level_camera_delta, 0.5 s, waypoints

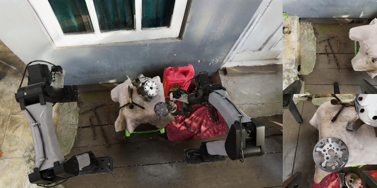R 150 802 353, -77 64 1, -1 -2 100, 92. L -346 641 339, -5 88 46, 100 1 9, 92. Camera 862, -2 88 47, 100 2 0

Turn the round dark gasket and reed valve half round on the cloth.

done
